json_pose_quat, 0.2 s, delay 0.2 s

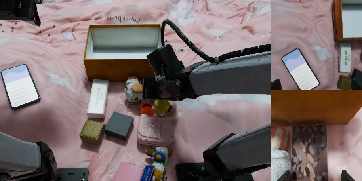R 273 -85 167, 56 14 -82, 2 -99 -16, 68. L 271 258 431, 46 -2 -89, -2 -100 1, 93. Camera -130 11 677, 62 -5 -78, -5 -100 2
{"right": {"position": [0.273, -0.085, 0.167], "rotation": [0.078, -0.953, 0.015, -0.291], "gripper": 0.068}, "left": {"position": [0.271, 0.258, 0.431], "rotation": [0.007, 0.972, -0.009, 0.235], "gripper": 0.093}}

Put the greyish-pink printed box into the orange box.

{"right": {"position": [0.280, -0.075, 0.158], "rotation": [0.087, -0.952, 0.007, -0.294], "gripper": 0.067}}
